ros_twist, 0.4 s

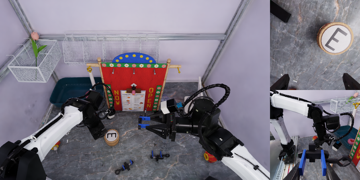R 196 -51 353, 16 98 -14, 98 -18 -10, 38. L 290 185 133, 14 -8 -99, -83 -55 -7, 89. Camera -57 18 817, 66 -4 -75, -3 -100 2

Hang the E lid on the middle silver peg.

right_twist: {linear: {x: 0.000, y: 0.000, z: 0.000}, angular: {x: 0.00, y: 0.00, z: 0.00}}
right_gripper: {position: 0.024}
left_twist: {linear: {x: 0.018, y: -0.136, z: -0.024}, angular: {x: 0.14, y: 0.13, z: -0.90}}
left_gripper: {position: 0.090}
